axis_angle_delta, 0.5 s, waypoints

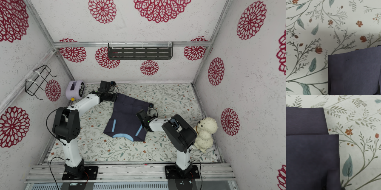R 381 -138 42, 77 -23 -59, -25 -97 5, 12. L 504 153 121, 62 -20 -76, -30 -96 1, 11. Camera -130 -67 875, 65 -1 -76, -1 -100 0

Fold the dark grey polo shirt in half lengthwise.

right position: 0.5 0.1 2.1; rotation: 0.23 -0.94 -0.25 3.9; gripper: 0.0
left position: 0.7 0.7 0.5; rotation: -0.06 -0.95 0.32 2.6; gripper: 0.0
